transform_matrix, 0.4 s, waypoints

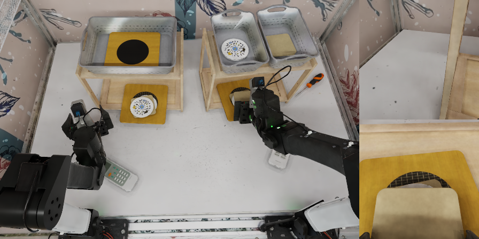R 392 -189 69, 78 5 -62, 6 -100 -1, 79. L 354 349 94, 92 34 -21, 34 -94 -5, 93. Camera -23 50 808, 44 -1 -90, -2 -100 0
right matrix: 0.621 0.058 0.782 0.392 0.030 -0.998 0.051 -0.189 0.783 -0.008 -0.621 0.069; gripper: 0.079
left matrix: 0.213 0.335 0.918 0.354 0.024 -0.941 0.338 0.349 0.977 -0.050 -0.208 0.094; gripper: 0.093

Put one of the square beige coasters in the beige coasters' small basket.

right matrix: 0.631 0.055 0.774 0.339 0.035 -0.998 0.043 -0.194 0.775 0.000 -0.632 0.096; gripper: 0.076
left matrix: 0.212 0.335 0.918 0.354 0.024 -0.941 0.338 0.349 0.977 -0.049 -0.208 0.095
